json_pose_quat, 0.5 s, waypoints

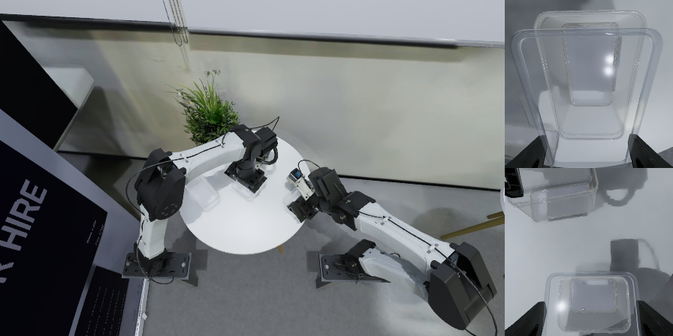R 200 -142 76, 41 42 -81, 70 -71 -2, 84. L 251 33 80, -4 5 -100, -58 -81 -1, 75. Camera -132 -14 886, 48 3 -87, 2 -100 -2
{"right": {"position": [0.200, -0.142, 0.076], "rotation": [0.126, -0.881, -0.360, -0.281], "gripper": 0.084}, "left": {"position": [0.251, 0.033, 0.080], "rotation": [0.016, -0.952, 0.305, 0.027], "gripper": 0.075}}

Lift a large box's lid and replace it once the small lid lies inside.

{"right": {"position": [0.245, -0.076, 0.139], "rotation": [0.093, -0.892, -0.396, -0.199], "gripper": 0.078}, "left": {"position": [0.223, 0.090, 0.134], "rotation": [0.005, -0.952, 0.306, 0.005], "gripper": 0.064}}
